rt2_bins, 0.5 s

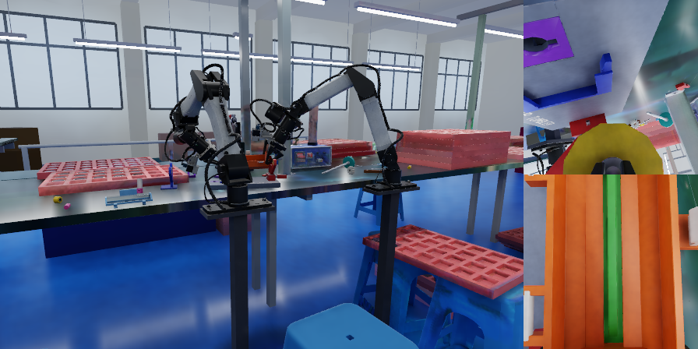R 323 56 106, 35 42 -84, 93 -28 25, 68. L 375 238 93, -1 -74 -68, 94 -25 25, 9. Camera -882 649 288, 89 -42 -18, -43 -90 0

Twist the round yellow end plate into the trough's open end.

0 128 128 128 128 128 128 180 128 127 128 128 128 129 255
